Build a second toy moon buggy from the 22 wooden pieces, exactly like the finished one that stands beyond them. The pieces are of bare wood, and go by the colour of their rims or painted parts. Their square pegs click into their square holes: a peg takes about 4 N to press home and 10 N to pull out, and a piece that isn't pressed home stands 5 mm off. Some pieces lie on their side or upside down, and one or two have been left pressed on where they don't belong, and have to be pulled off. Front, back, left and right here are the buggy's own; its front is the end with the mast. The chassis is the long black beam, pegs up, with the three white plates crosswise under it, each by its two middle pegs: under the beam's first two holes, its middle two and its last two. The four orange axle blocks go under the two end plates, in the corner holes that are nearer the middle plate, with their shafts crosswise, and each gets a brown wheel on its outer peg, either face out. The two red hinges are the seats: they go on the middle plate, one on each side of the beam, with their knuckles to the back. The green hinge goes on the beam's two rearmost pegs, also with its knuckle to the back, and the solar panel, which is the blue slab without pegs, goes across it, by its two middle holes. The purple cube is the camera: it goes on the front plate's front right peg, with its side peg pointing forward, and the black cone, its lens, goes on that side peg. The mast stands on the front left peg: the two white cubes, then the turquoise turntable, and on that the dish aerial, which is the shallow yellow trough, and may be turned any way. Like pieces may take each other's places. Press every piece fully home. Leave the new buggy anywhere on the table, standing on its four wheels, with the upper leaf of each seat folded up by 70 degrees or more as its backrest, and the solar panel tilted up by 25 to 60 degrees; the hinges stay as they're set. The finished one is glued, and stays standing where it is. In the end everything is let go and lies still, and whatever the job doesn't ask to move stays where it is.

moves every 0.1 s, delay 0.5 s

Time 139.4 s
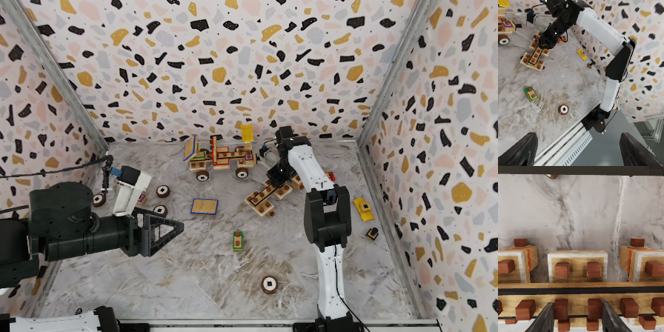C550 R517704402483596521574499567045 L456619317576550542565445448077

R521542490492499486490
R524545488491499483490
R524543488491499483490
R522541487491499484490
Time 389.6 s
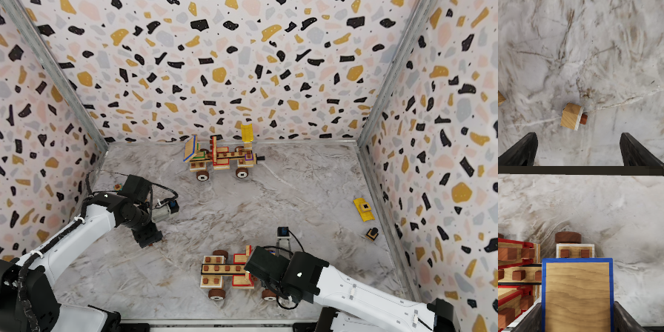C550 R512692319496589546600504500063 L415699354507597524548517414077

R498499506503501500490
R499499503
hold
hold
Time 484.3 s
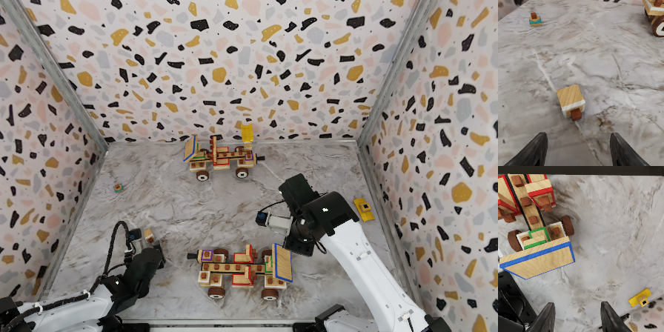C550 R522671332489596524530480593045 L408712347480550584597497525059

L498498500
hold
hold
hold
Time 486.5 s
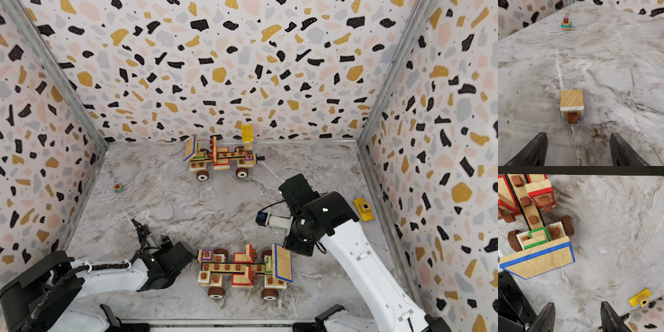C550 R522671332489596524530480593045 L411711349452544576584497555059

L489502496499499504500
L488503495498499506500
L487504494497498506500
L487504494497498506500
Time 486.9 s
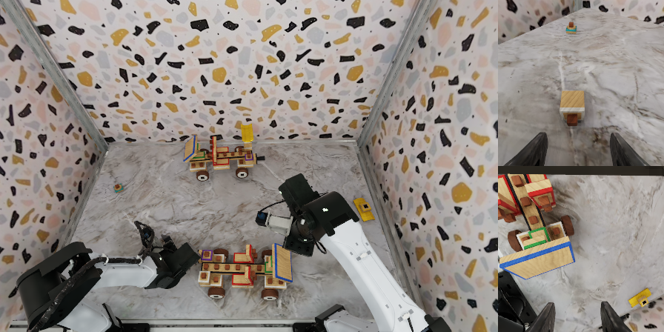C550 R522671332489596524530480593045 L412712351449540576582495557059

L488504494497499505500
L491503495497499505500
L495502497498500503500
hold
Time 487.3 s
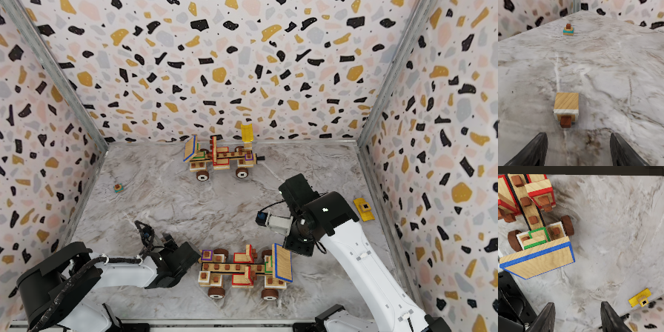C550 R522671332489596524530480593045 L412712351449540577582494557059

hold
hold
L497505505
L493510510
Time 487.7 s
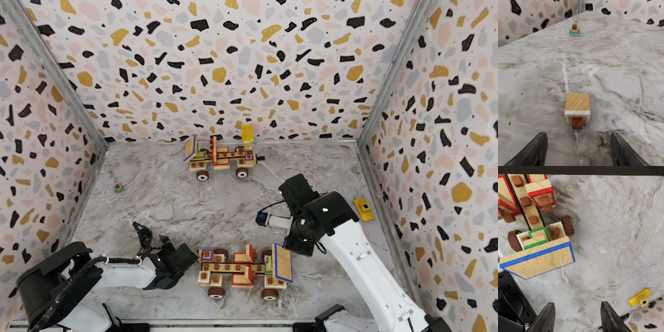C550 R522671332489596524530480593045 L409713350447539575581499558059

L490515516
L491517521501501498500
L496514524502502496500
L501511524503503494500
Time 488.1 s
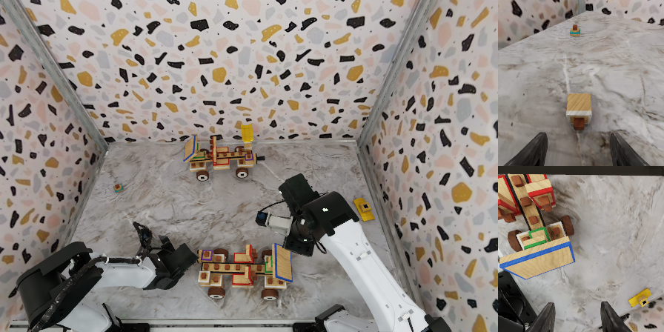C550 R522671332489596524530480593045 L409713350446539575581500558059

L505506521503505493500
L507504518503505493500
L509503513503505494500
L510502510502505494500
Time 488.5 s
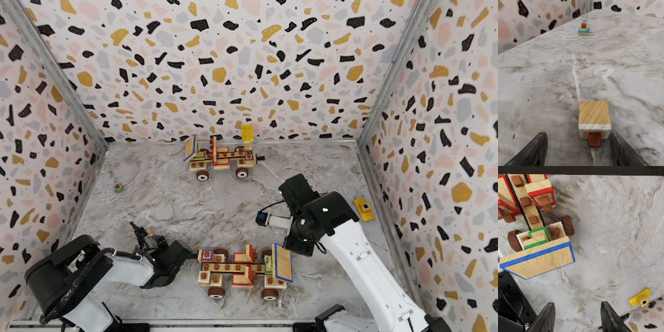C550 R522671332489596524530480593045 L401718353441537571578505562059

L510502507501504494488
L509502506501504494488
L509502506501503494494
L508501506501503494500
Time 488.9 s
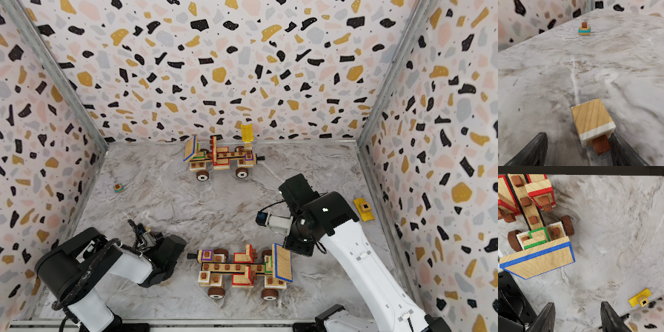C550 R522671332489596524530480593045 L400720357442537572579504562059

L507501504501503495500
L505500503501502497500
L503499502501501498492
L501499501501500499492
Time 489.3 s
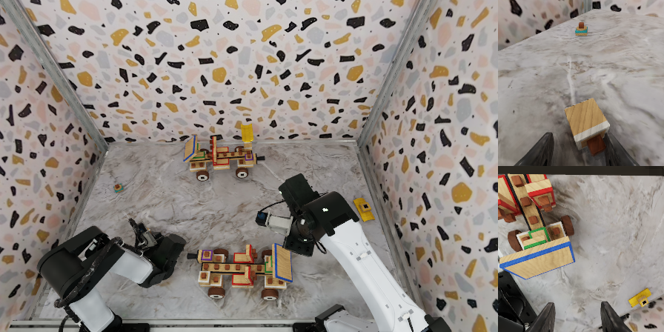C550 R522671332489596524530480593045 L400720358443537573580503560047

L500499500501500500495
hold
hold
hold
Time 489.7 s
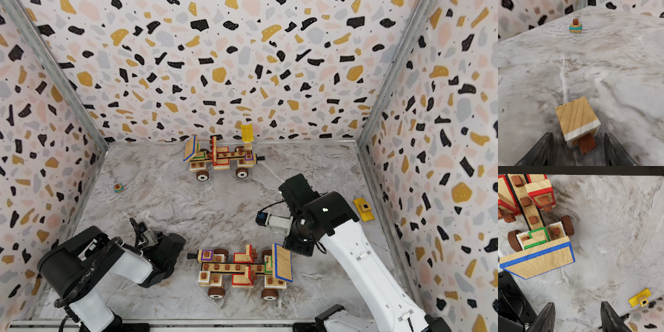C550 R522671332489596524530480593045 L402721359446539575581500559044

L500500500500500501460
L500500499500500501460
L500500499500500500474
L500500499500500500474
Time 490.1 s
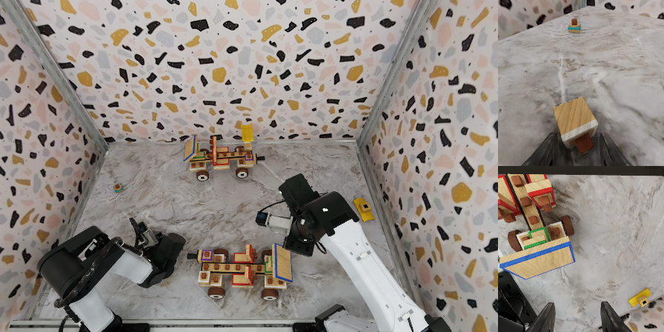C550 R522671332489596524530480593045 L402720359447539575581499558040

L500500500500500500474
hold
hold
hold
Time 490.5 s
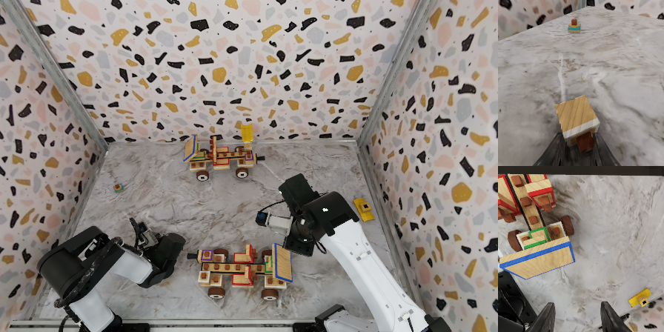C550 R522671332489596524530480593045 L402721359446539575581499558027

hold
L500499500500500500533
L500499500500500500533
L500500500500500500527
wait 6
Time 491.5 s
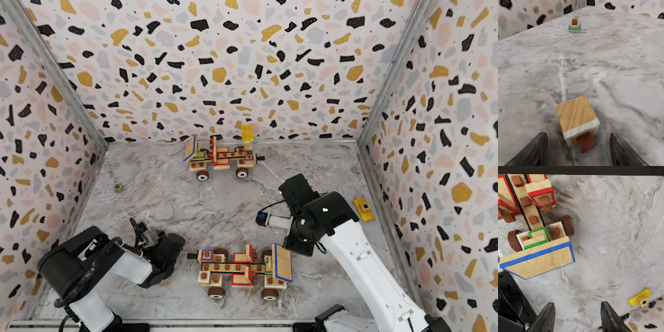C550 R522671332489596524530480593045 L402721359446539575581499558058

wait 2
L504498496
L508496492499499500500
L512490486
L514484482
L510481481501497501500
L504482479500496502500
L497486482500496504500
L495487485500496504500
L494491490500497504500
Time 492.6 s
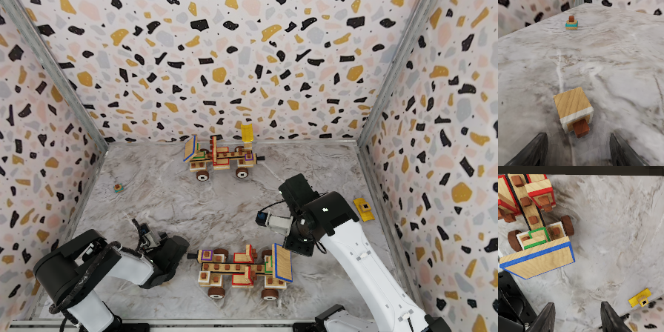C550 R522671332489596524530480593045 L407719356449541576582498557058

L495492495501497503500
L497494498501498503500
L498494500502498502500
L500493501502499502500
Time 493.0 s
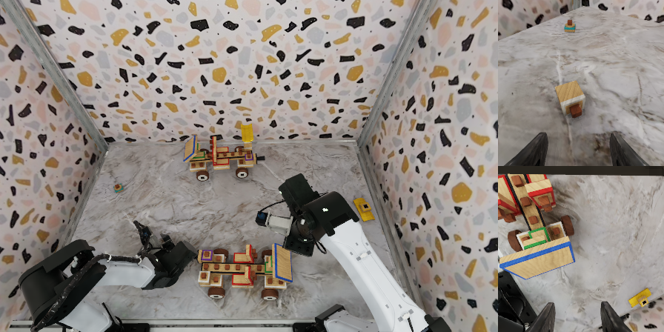C550 R522671332489596524530480593045 L409715351449541575582498557058

L500494502
L500495501
L499497500
L500498500
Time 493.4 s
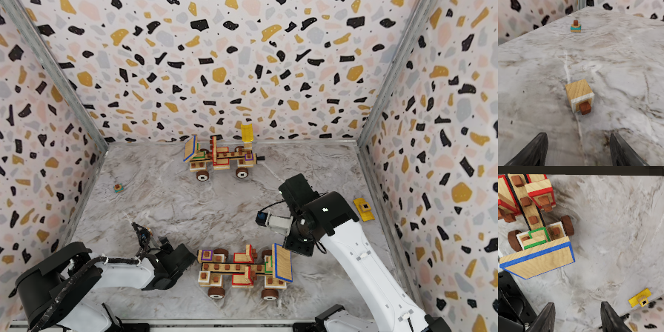C550 R522671332489596524530480593045 L408714349447541574581499558058

hold
hold
hold
hold
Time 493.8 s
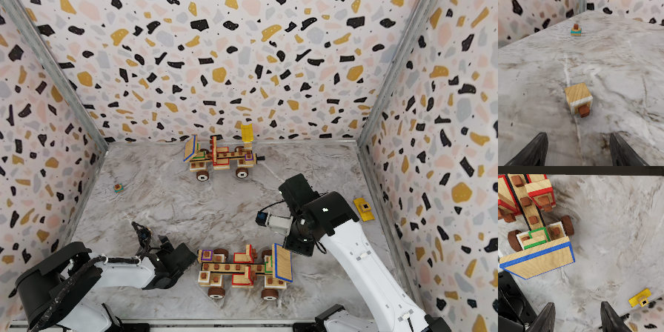C550 R522671332489596524530480593045 L408713350446539575581499559058

hold
L501490502499499499500
L502480503498498498500
L503472510493489492500
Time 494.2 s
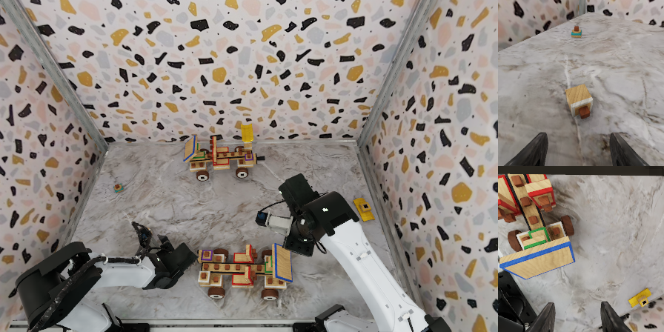C550 R522671332489596524530480593045 L408712350446538575581499559058

L502472513488480488500
L496487510482474486500
L488506499478471487500
L482532486478477492500
L483544481481482495500
L486544482486489496500
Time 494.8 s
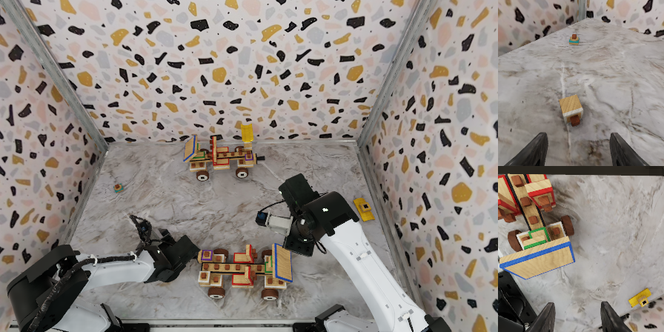C550 R522671332489596524530480593045 L412701356444542571576491565058

L488537488490493497500
L491526491493495497500
L493520492494497498500
L496516493495498498500
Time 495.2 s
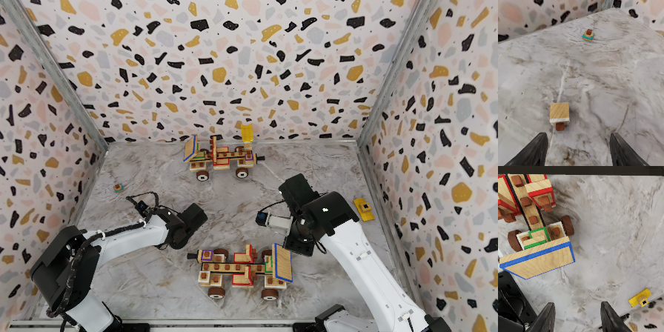C550 R522671332489596524530480593045 L411702360434556551558493581058

L495515492494498498500
L495514492494498499500
L494514491494498499500
L495512493495498499500
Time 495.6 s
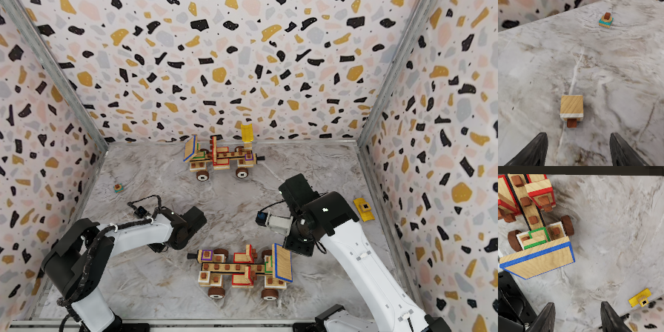C550 R522671332489596524530480593045 L409708359433558546554496584058

L497508495496499499500
L500504498
hold
hold
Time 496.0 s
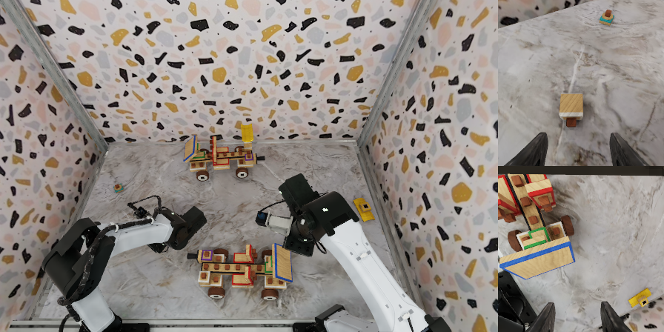C550 R522671332489596524530480593045 L409709358433560545553496585058

hold
hold
hold
L495505503
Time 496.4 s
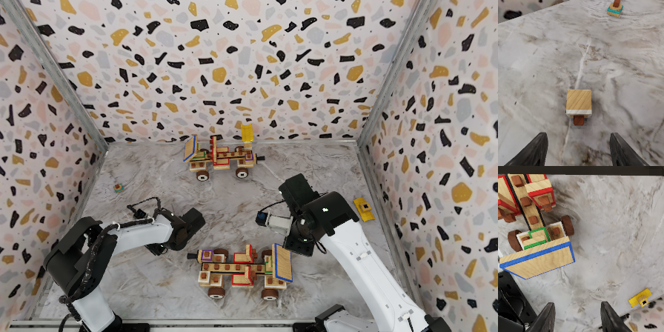C550 R522671332489596524530480593045 L408711357433562542552499585058

L491511507
L485517510
L484520514
L487518515
L490515515502502500500
L495510514503503500500
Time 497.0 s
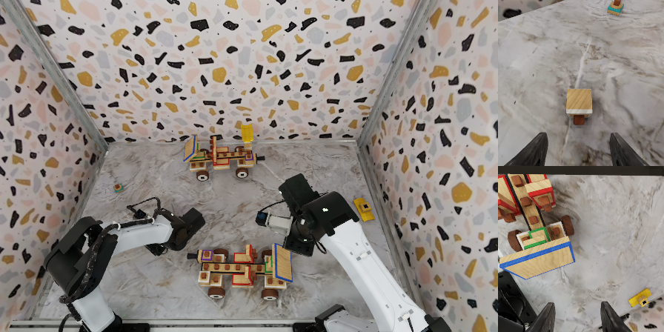C550 R522671332489596524530480593045 L407713357433562541552499586058

L496506512503503500500
L499502509503502500500
L500499508
L501498506502501501489
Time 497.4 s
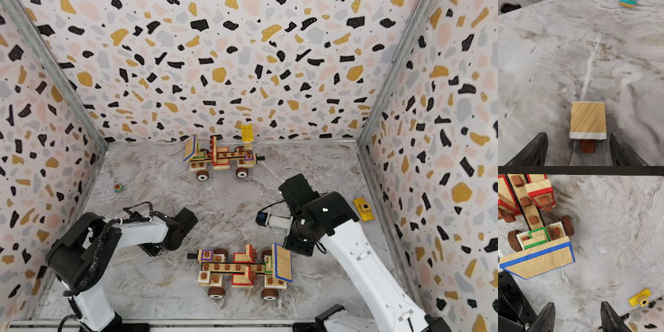C550 R522671332489596524530480593045 L401720359432562539550501586058

L500497504501501501489
L500497504501501501493
L500497504
L500497504
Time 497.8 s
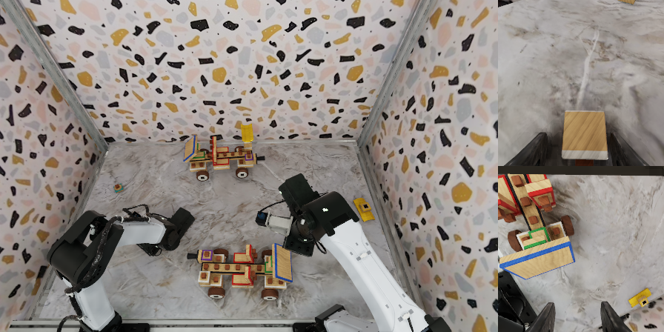C550 R522671332489596524530480593045 L400722361433562541551499586058

L499497503
L499497502501500501492
L499497502501500501492
L500497501
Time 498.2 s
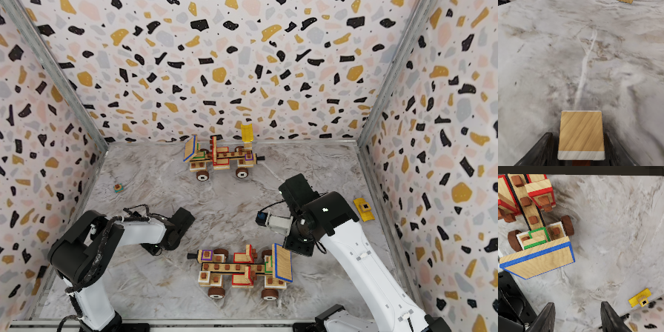C550 R522671332489596524530480593045 L400722361434562541552499585047

L500497501
L500497501
L500498501
L500498501501500500460
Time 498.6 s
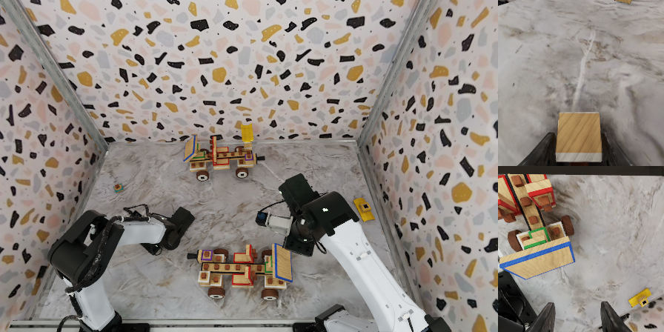C550 R522671332489596524530480593045 L400722361434562541552499585040

L501498501501500500460
L501499501501500500470
L501499501501500500470
L501499501501500500470
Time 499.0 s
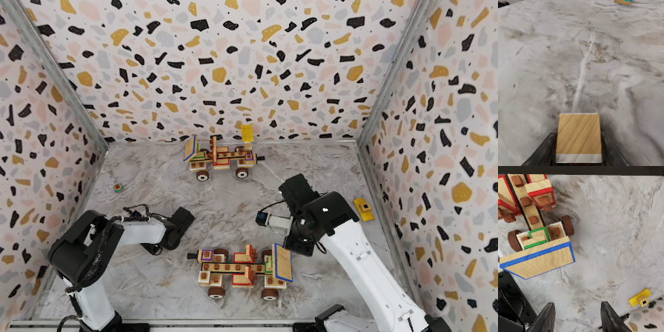C550 R522671332489596524530480593045 L400722362433562542552499585040

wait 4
L501489501
L501479502
L502456502
L502438502
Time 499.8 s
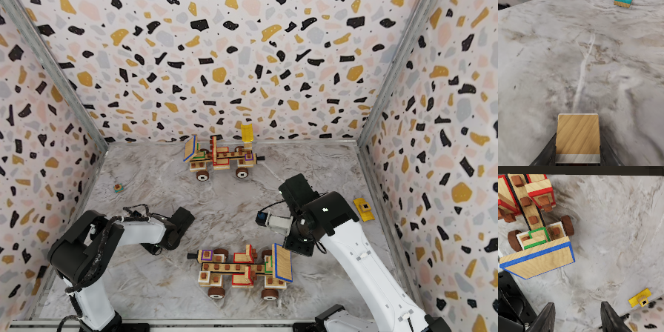C550 R522671332489596524530480593045 L399722362433561542552499585031

L510438497490512505490
L517448491479523511490
L523468484469533517490
L527480482465538520490
L528487482465540521490
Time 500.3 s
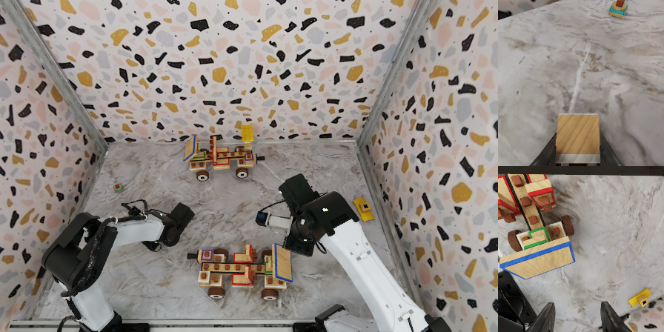C550 R522671332489596524530480593045 L401711364434561544552496585031

L529488483466542520490
L531489484467542520490
L532490485469543520490
L533492485470543521490
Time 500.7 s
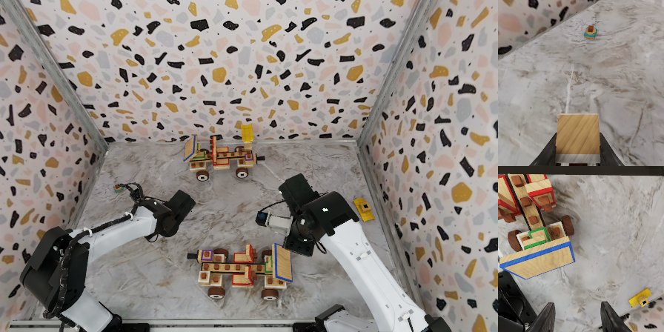C550 R522671332489596524530480593045 L408696363438561550571516568031

L532494483471543521490
L531493483472543521490
L531493482473544521490
L531493481475544522490
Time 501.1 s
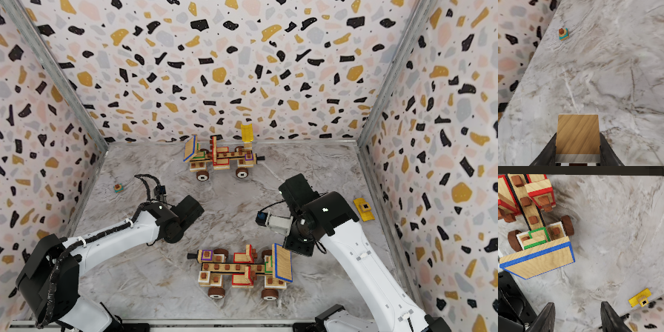C550 R522671332489596524530480593045 L417692359446563555584548526031

L531494480476544522490
L531494480477545523490
L530494479478545523490
L530494478480545523490
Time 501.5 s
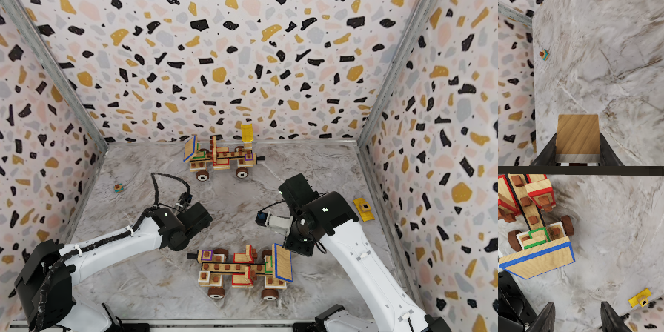C550 R522671332489596524530480593045 L426690354455566560570568477031

L529494477481545523490
L528494476482545523490
L528494476483546523490
L527494475484546523490
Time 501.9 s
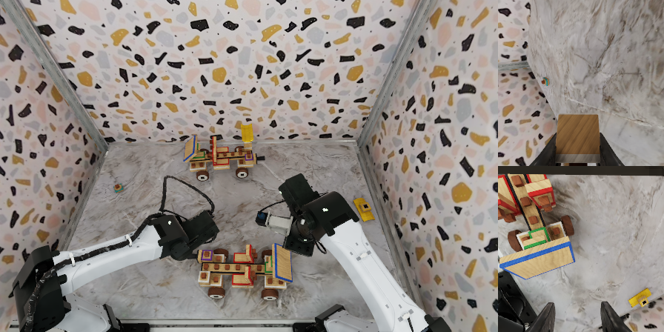C550 R522671332489596524530480593045 L434688348464569563532572439031

L527494474485546523490
L526495473486547524490
L525495472487547524490
L523496471488547524490
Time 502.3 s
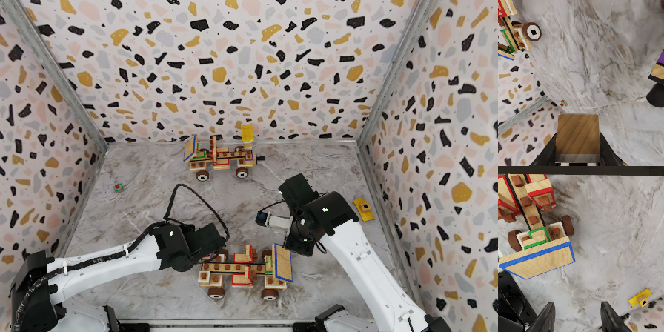C550 R522671332489596524530480593045 L442686342474571565483563424031

L523496470489547524490
L521497469490547524490
L521498469491546523490
L517500473492541520490
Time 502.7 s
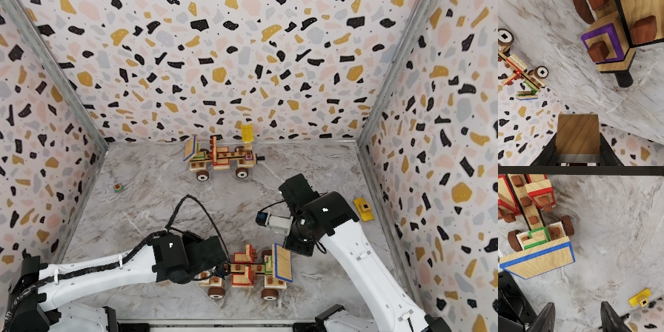C550 R522671332489596524530480593045 L449684335485573566436544437031

L515501476493535516490
L511513482494525510490
L508524486495517506490
L505531490495510502490
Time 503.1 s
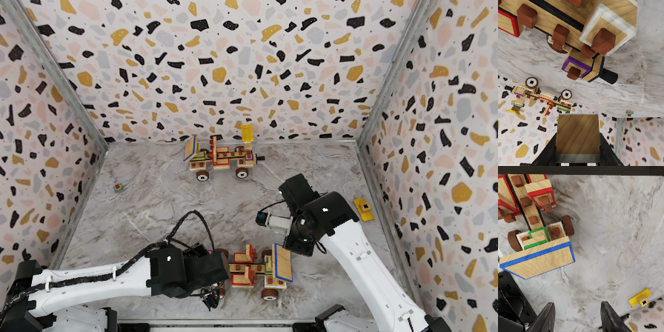C550 R522671332489596524530480593045 L454683327495575565406519471030

L505531492495506500490
L508520493495504497490
L509512494496503496490
L508509494496503497490
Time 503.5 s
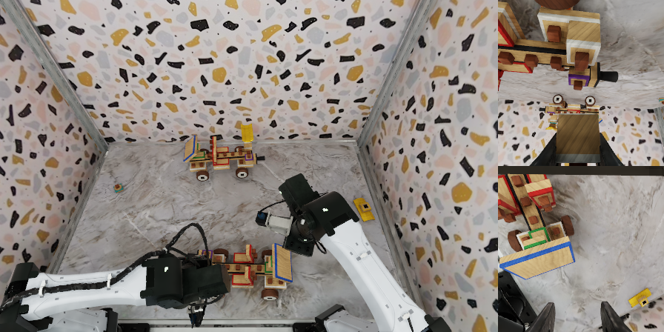C550 R522671332489596524530480593045 L457684323501577564400503498030

L505509493495503498490
L503509493495502499490
L503509493495502499490
L503507494496502499490
